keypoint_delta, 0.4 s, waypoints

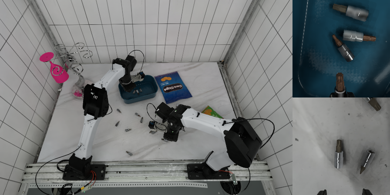R 116 849 338, -6 100 2, 29 0 96, 35. L -112 854 644, 4 99 11, 55 7 -83, 10. Camera 909, 0 82 57, 100 1 0

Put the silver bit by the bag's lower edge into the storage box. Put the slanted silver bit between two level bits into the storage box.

R496507499494496487493501497 L505509504520500490486496526
